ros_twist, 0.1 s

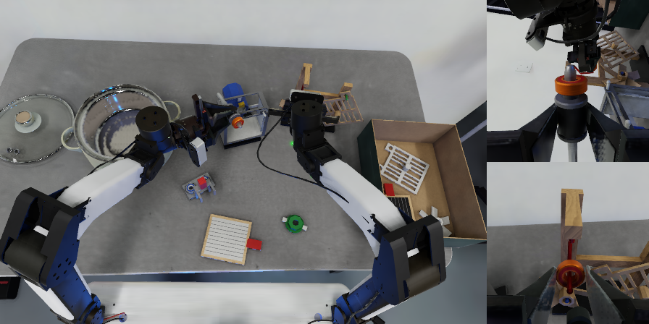R 506 -197 189, 91 -13 -39, -14 -99 0, 27. L 425 -17 237, 44 -90 -1, -14 -5 -99, 27. Camera 15 -4 852, 42 -6 -90, -1 -100 6

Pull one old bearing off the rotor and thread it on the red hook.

right_twist: {linear: {x: 0.024, y: -0.003, z: -0.008}, angular: {x: 0.00, y: 0.00, z: 0.00}}
right_gripper: {position: 0.000}
left_twist: {linear: {x: 0.000, y: 0.000, z: 0.000}, angular: {x: 0.00, y: 0.00, z: 0.00}}
left_gripper: {position: 0.000}
